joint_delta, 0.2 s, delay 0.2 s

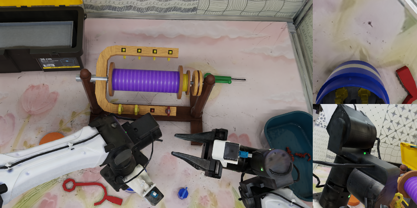R joints 17 63 10 73 -61 3, 187 -88 244, 16 97 16, 95 -20 24, 30. L joints -57 100 71 -58 11 80, 150 19 68, -18 -15 -97, -69 72 1, 15. Camera -3 -11 843, 43 -4 -90, -1 -100 4

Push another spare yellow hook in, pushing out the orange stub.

R500500500500500500499 L503505493512502505499
